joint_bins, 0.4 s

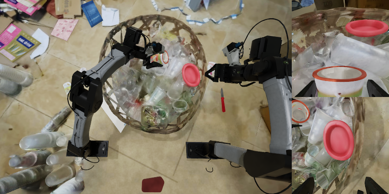R joints -7 87 85 -71 -24 -4, 328 -283 412, 33 37 -87, 8 -93 -36, 74. L joints -26 138 113 -22 55 49, 461 -68 314, -1 -91 -42, -99 7 -13, 76. Camera 82 2 964, 25 1 -97, 1 -100 -1

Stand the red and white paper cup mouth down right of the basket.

128 128 128 128 128 128 204 128 128 127 128 128 128 195
